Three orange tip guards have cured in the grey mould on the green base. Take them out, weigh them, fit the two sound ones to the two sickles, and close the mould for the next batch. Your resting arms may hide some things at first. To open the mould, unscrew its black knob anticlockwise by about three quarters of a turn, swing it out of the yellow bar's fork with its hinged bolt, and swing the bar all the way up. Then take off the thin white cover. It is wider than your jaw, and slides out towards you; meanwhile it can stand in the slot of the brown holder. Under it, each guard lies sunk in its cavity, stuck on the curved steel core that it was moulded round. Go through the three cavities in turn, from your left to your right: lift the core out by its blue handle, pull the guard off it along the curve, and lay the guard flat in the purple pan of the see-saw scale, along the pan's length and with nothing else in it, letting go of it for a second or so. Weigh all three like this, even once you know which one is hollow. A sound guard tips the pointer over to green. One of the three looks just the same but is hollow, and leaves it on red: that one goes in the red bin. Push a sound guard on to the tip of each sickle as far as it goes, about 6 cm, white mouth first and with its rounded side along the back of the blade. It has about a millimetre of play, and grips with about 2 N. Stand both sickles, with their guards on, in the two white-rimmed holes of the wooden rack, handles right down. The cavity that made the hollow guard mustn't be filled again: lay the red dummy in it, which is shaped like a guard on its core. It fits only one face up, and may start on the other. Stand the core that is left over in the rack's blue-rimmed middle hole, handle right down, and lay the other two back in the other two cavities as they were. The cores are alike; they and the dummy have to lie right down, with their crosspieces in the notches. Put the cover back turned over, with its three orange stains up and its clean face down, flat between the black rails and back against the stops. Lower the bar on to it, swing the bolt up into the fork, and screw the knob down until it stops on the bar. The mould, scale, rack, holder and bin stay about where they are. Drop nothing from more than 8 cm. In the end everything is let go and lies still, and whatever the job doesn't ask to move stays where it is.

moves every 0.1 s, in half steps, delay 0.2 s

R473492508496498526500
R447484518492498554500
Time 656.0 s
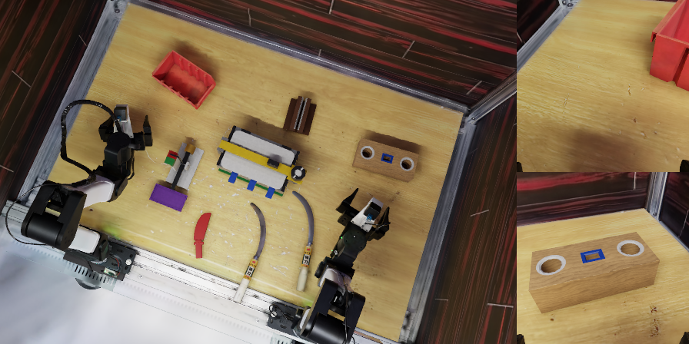C578 R572839305551526582584503446094 L402847367498546589600507499094

R426470525488502574480
R416474527483506587480
R410510515464512595486
R406536501453518599500
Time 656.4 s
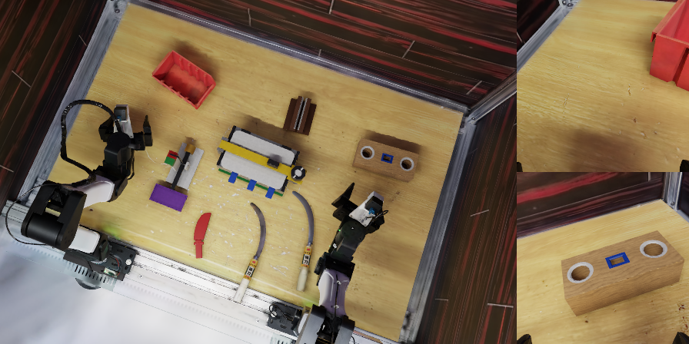C578 R565831310544534583583521448080 L402847367498546589600507499094

R401532495447524597500
R400522493445530591500
R402520492441538586500
R400516488435544580500
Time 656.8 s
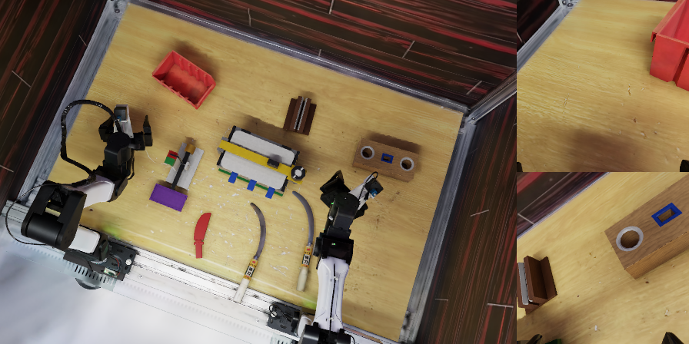C578 R552827316527560575565546440072 L402847367498546589600507499094

R400510484431550571500
R401502481430556563500
R401498477426560554500
R403494471421564545500
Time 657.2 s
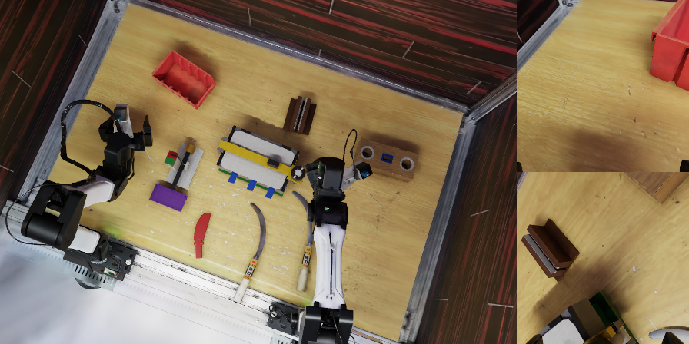C578 R536825323510584554536548420072 L402847367498546589600507499094

R435502459436550529500
R466512445453534517500
R492516433467520509500
R498508452477512504500
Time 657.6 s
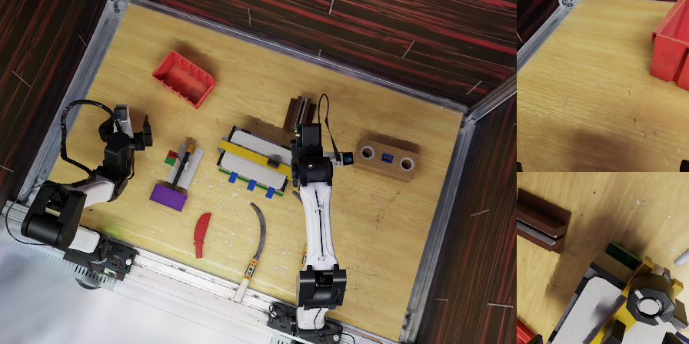C578 R522822327500595530507530405072 L402847367498546589600507499094

R499502470487508501500
R501502478489504501500
R501500484494502501500
R500498491
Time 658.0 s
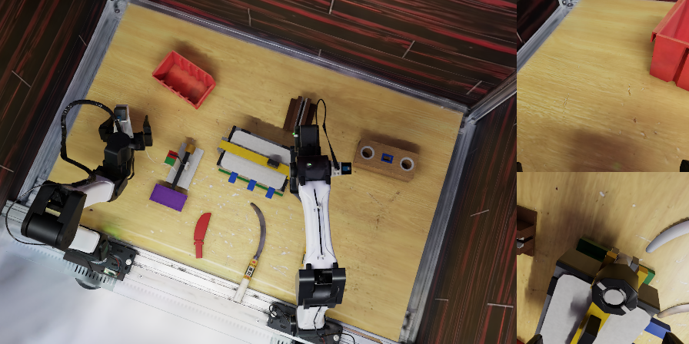C578 R522824322499598521500521402072 L402847367498546589600507499094

R499496498
hold
R501496502
R500496504
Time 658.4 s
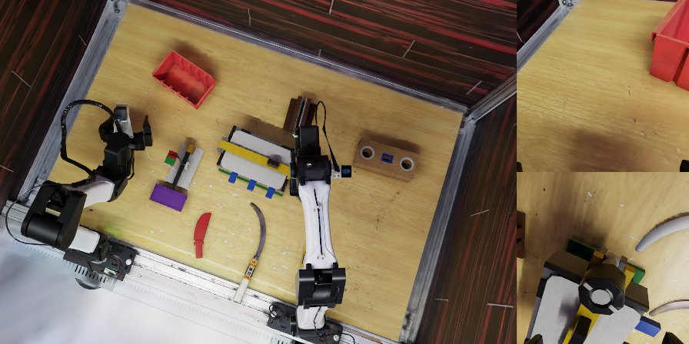C578 R522824320499598518499518402072 L402847367498546589600507499094

R500496504
R500496504
R500496504
R499496503
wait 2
R501522506488500499500
R501542511477500497500
R501548511475500498500
R501566502471500498500
R502562490471500498500
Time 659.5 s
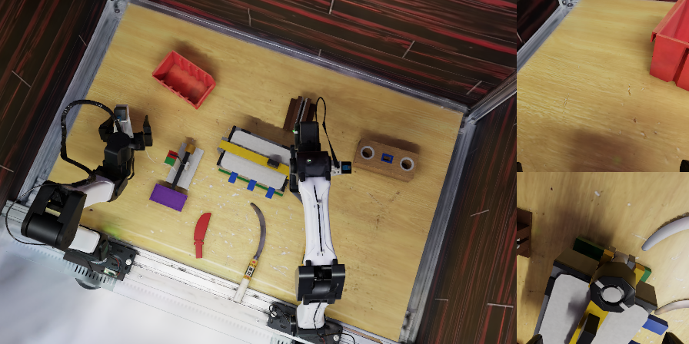C578 R521824323499599517499517401072 L402847367498546589600507499094

R501550493475500498500
R501542493479500498500
R501540488484500499500
R501538488486500498500
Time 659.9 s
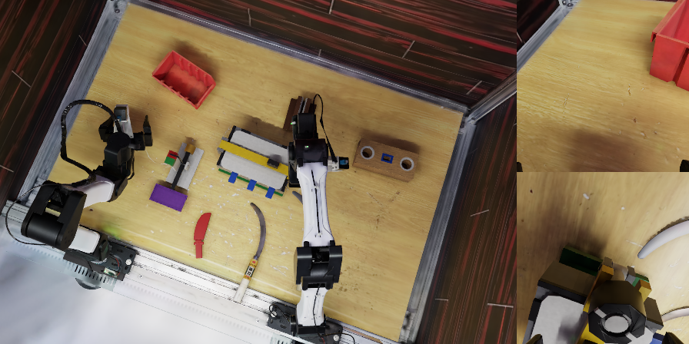C578 R521831324500600507499507400072 L402847367498546589600507499094

R501538488488500499500
R501544488488500499500
R501550488488500499500
R501548488488500499500
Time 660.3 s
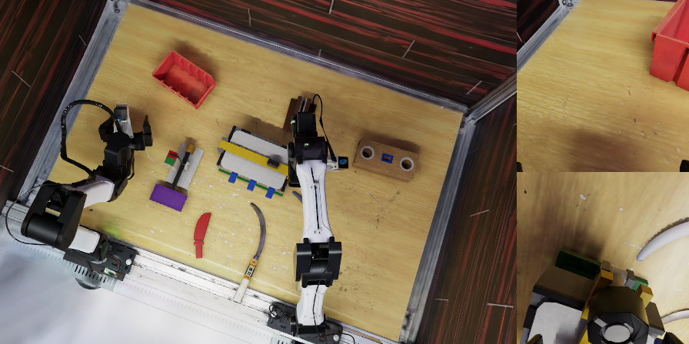C578 R521833324500600505499505400072 L402847367498546589600507499094

R502542490490500498500
R502536490490500498500
R501534488490500498500
R503532488488500499500
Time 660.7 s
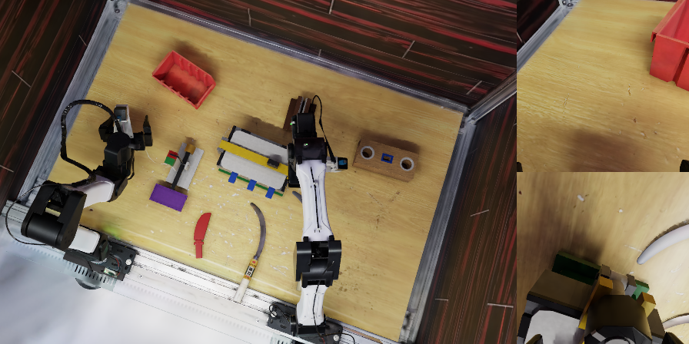C578 R521835324500600505499505400072 L402847367498546589600507499094

R502532486488500499500
R501528488490500498500
R502518490493500499500
R503508497
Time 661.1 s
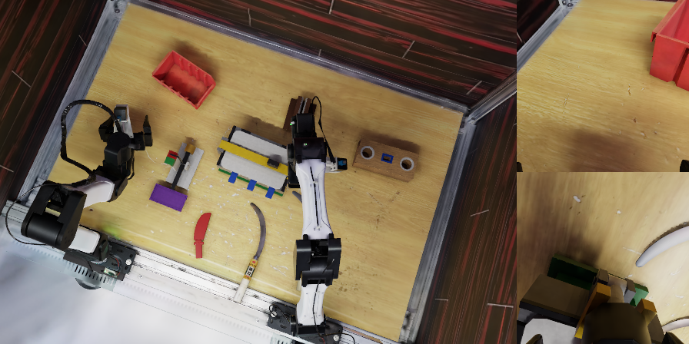C578 R521838324500600503499503400072 L402847367498546589600507499094

R502500499
hold
hold
R502500499499500498460
R502500499499500498460
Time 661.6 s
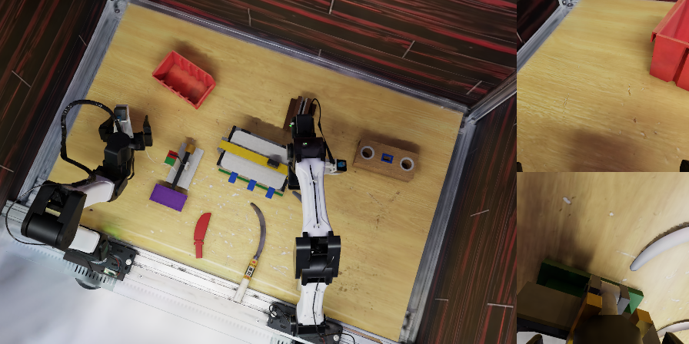C578 R521839323500600500499500400072 L402847367498546589600507499094

R502500499499500498475
R500500504502500499492
R500498504502500499492
R500500504502500499492
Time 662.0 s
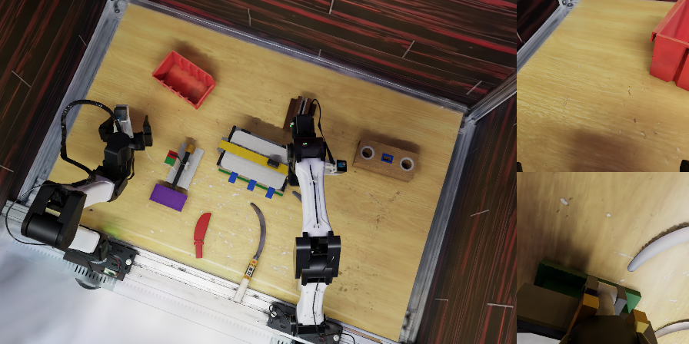C578 R522839322500600500499500400038 L402847367498546589600507499094

R500498504502454499490
R500498504502410499490
R500498504502372499490
R499496503502352499490
R499496503500342500490
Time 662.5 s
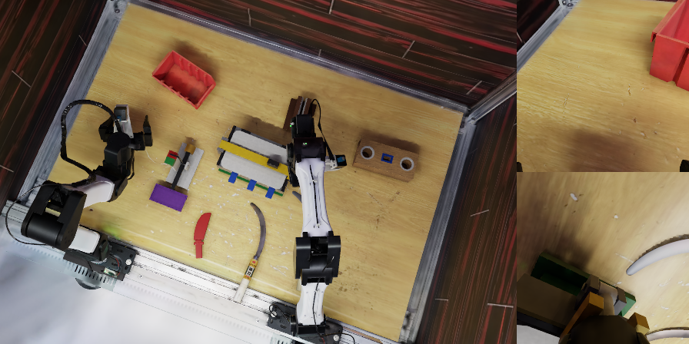C578 R522839323500600500520500402038 L402847367498546589600507499094

R499496503500336500490
R499496503500334500490
R499496503500332500490
R499496503500332500490
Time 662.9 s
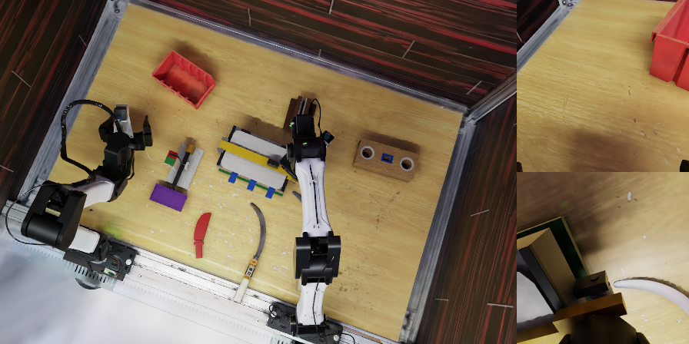C578 R522839323500600500580500440038 L402847367498546589600507499094

R499496503500332500490
R501496502500332500490
R501496502500332500490
R501496502500332500490
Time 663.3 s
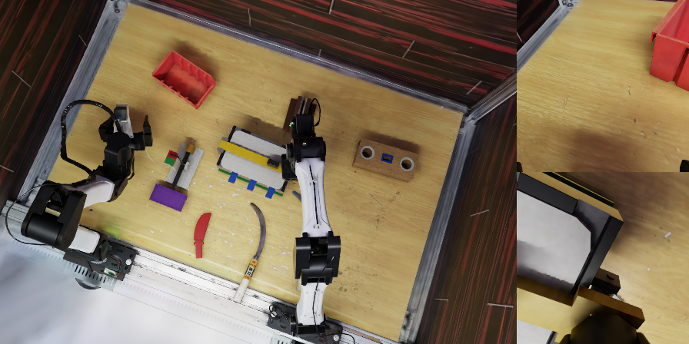C578 R522839323500600500599500514038 L402847367498546589600507499094

R501496502500332500490
R501496502500332500490
R501496502500332500490
R501498502500378500490
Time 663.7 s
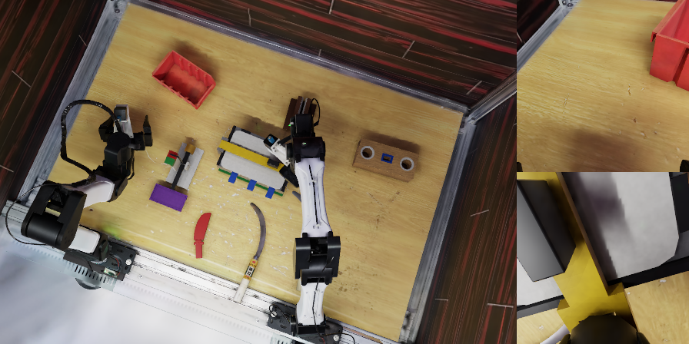C578 R521838323500600500560500580038 L402847367498546589600507499094

R502498504500422500490
R502498504502458499490
R502498504502478499490
R502498504502488499490
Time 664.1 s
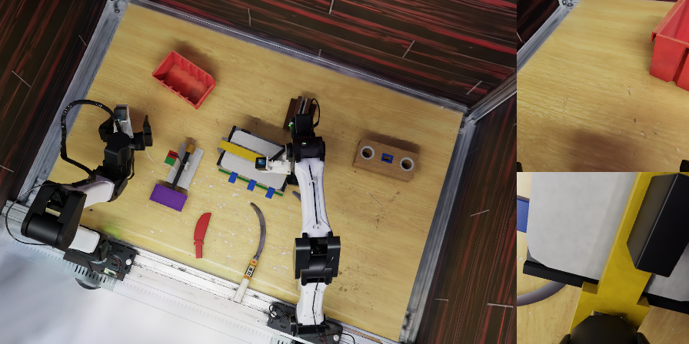C578 R521838323500600499508501600038 L402847367498546589600507499094

R502498505502492499490
R502498505502494499490
R502498505
R502498505
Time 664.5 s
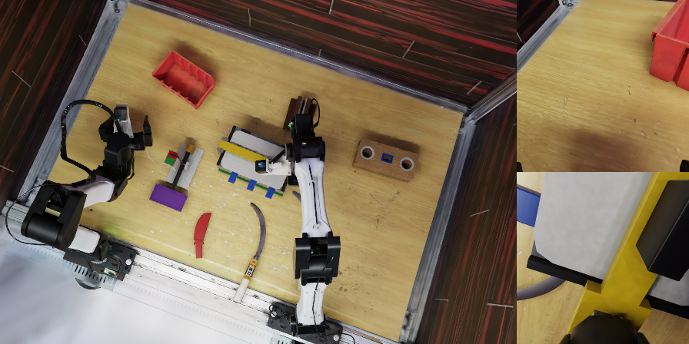C578 R521838323500600499503501600038 L402847367498546589600507499094

R502498505
R502498505
R502498505
R500498504
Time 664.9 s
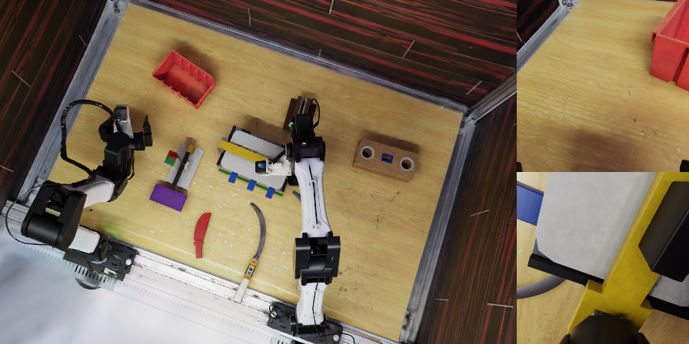C578 R521838322500600499501501600038 L402847367498546589600507499094

R500498504
R500498504
R500498504
R500498504
hold
R501498502501500502518
R501498502501500502518
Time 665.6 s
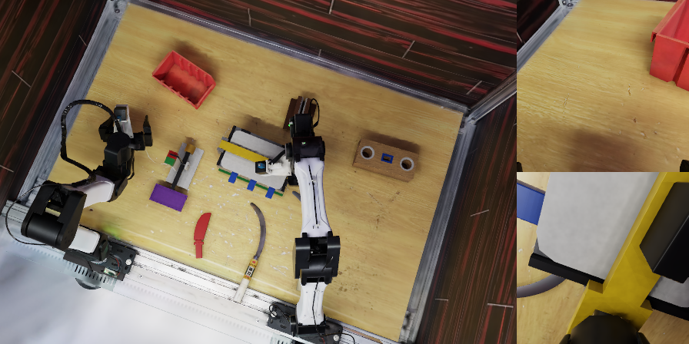C578 R521838322501600499500501600038 L402847367498546589600507499094

R498498501501500502514
R493502490495500504500
R492502488495500504500
R492502488495500504500
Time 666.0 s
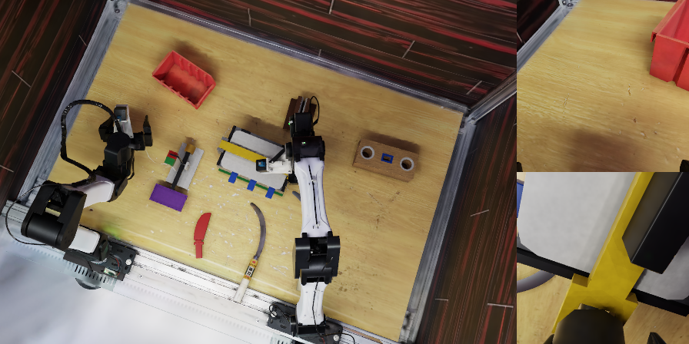C578 R522838325503600502500498600054 L402847367498546589600507499094

R495502489496546506500
R493502490496590506500
R495502489496628506500
R496502491498650505500
R497502493498660505500
R497502493498666505500
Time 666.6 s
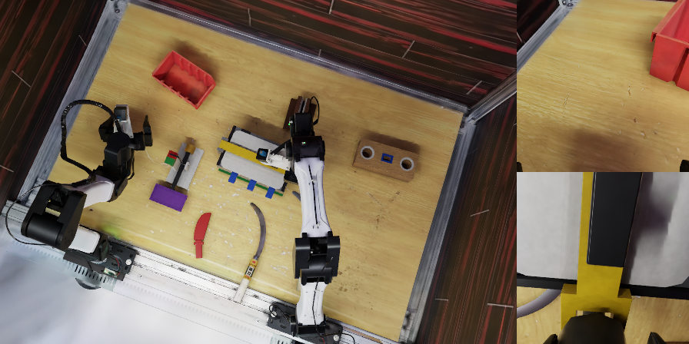C578 R522838324502600501536498593054 L402847367498546589600507499094

R498502492498668505500
R499502494499668503500
R499502494499668503500
R499502494499668503500
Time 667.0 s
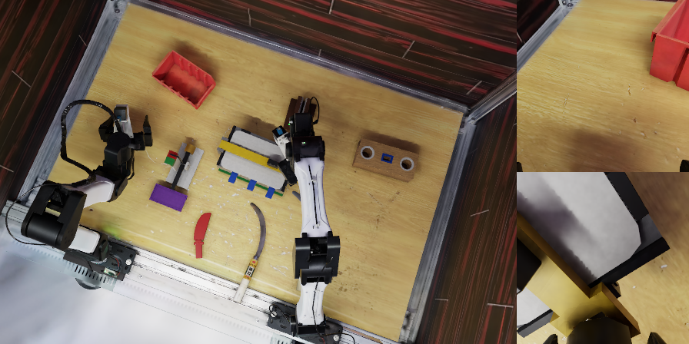C578 R522838324501600501590499543055 L402847367498546589600507499094

R500502496499670503500
R500502496499670503500
R500502496498624501500
R502502495498580501500
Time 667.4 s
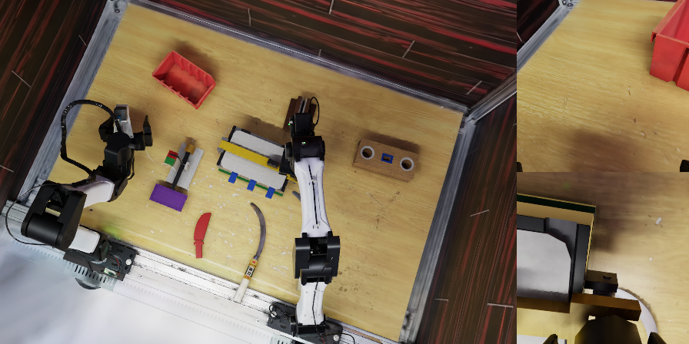C578 R521838324501600501594500467055 L402847367498546589600507499094

R503502497500542500500
R503502497500524500500
R503502497499514498500
R503502497499510498500
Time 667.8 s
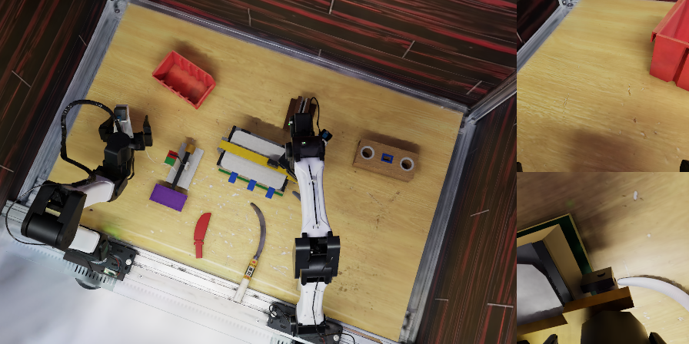C578 R521838323500600500574501433055 L402847367498546589600507499094

R503502497499506498500
R504502498
hold
hold
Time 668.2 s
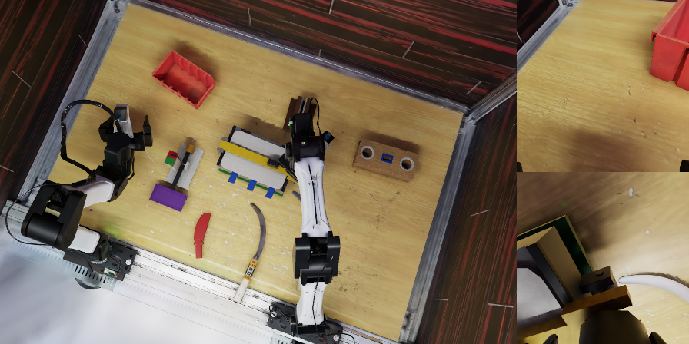C578 R521838323500600500571500429055 L402847367498546589600507499094

hold
R503500501501498497475
R503500501502498499475
R502500499500498500485
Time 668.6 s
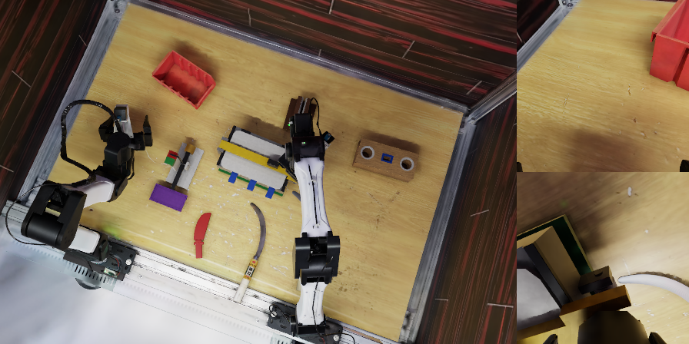C578 R521838323500600500570500429050 L402847367498546589600507499094

R498498501501498502492
R499500503501500502492
R499500503503500501492
R499498503503454501490
R498498501501410502490
R500498500500372500490
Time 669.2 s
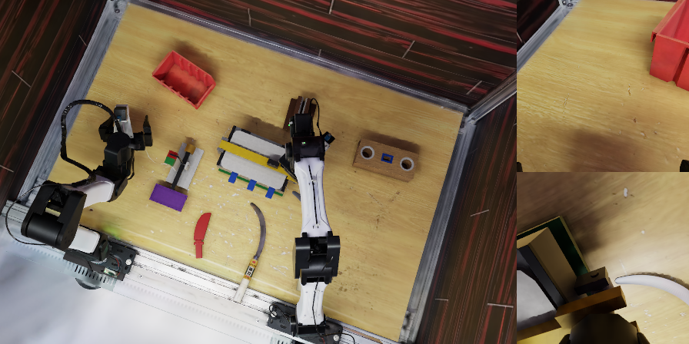C578 R521838323501600499572499430038 L402847367498546589600507499094

R500496500500352500490
R500496500500344500490
R500496500500338500490
R500496500500336500490
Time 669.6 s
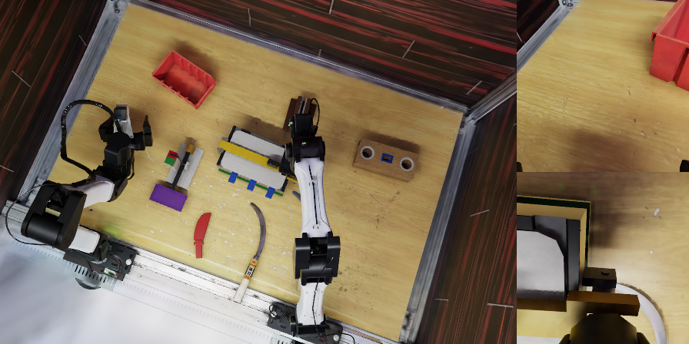C578 R521838323500600500598500478038 L402847367498546589600507499094

R501496502500334500490
R508498498511380515490
R517500494522424534490
R524502491527460549490
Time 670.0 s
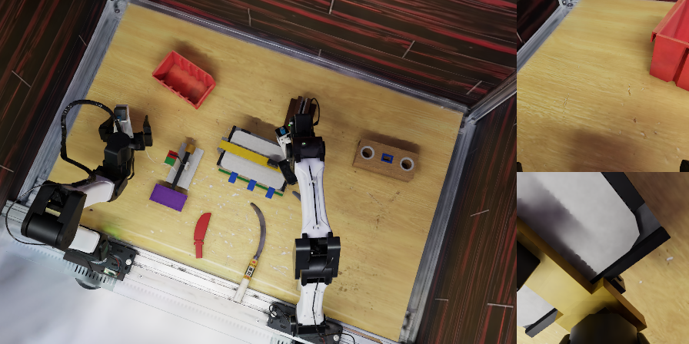C578 R521838323500600500586500551038 L402847367498546589600507499094

R523504494528478557490
R520506495528484557490
R519508494528488557490
R517510494530490557490
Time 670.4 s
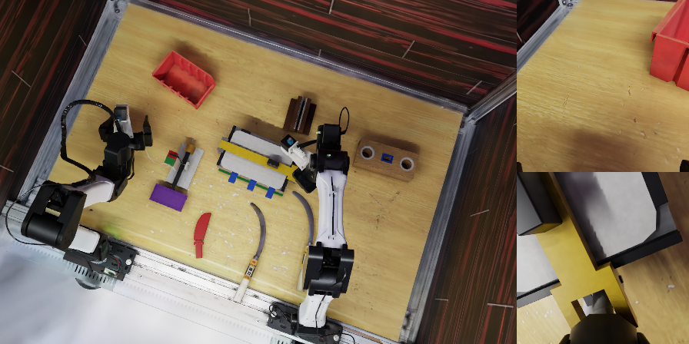C578 R525838321474596511573512568038 L402847367498546589600507499094

R517512494530490557490
R515514495532492556490
R514514496530492557490
R514518496529494559490
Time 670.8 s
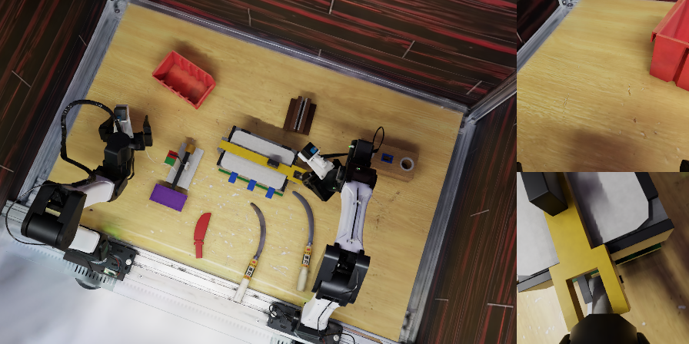C578 R529840320446581523566524571038 L402847367498546589600507499094

R514520496530494561490
R508514498524496542490
R503506501515496524490
R499500503509496509490
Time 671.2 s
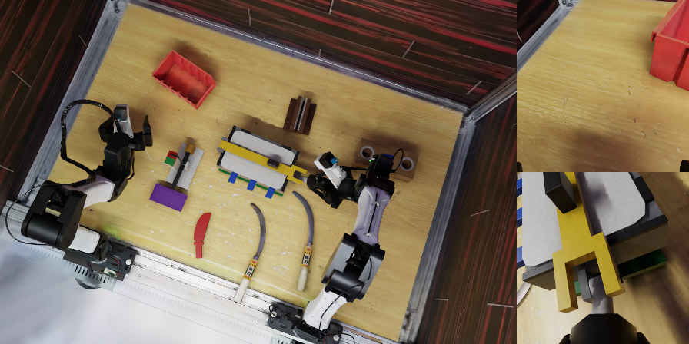C578 R531843318425558532557533575038 L402847367498546589600507499094

R499498503504498505490
R499498503502498505490
R499498503501500506529
R499498503501500506529
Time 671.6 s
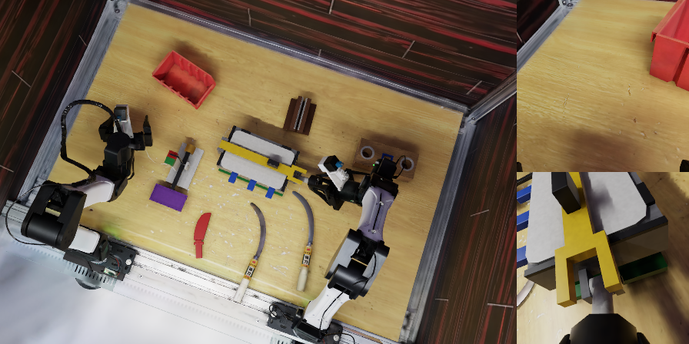C578 R532844318422553533554532578038 L402847367498546589600507499094

R497496503500500504519
R497490503
R497488503
R496492502
